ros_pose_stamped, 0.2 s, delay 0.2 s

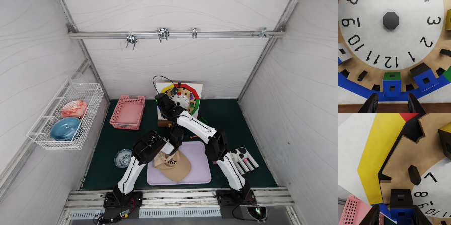R 518 76 252, 93 3 -37, -17 -85 -50, 42. L 458 -7 116, 100 -6 -2, -6 -100 -2, 35. Camera -121 64 881, 64 -1 -77, -2 -100 0
right_pose: {position: {x: 0.5181, y: 0.0755, z: 0.2523}, orientation: {x: -0.799, y: 0.219, z: -0.534, w: 0.168}}
right_gripper: {position: 0.0425}
left_pose: {position: {x: 0.4579, y: -0.0069, z: 0.1156}, orientation: {x: 0.713, y: -0.029, z: 0.700, w: 0.016}}
left_gripper: {position: 0.0355}

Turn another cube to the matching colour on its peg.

right_pose: {position: {x: 0.5222, y: 0.0702, z: 0.2487}, orientation: {x: -0.805, y: 0.212, z: -0.530, w: 0.160}}
right_gripper: {position: 0.0431}
left_gripper: {position: 0.0347}
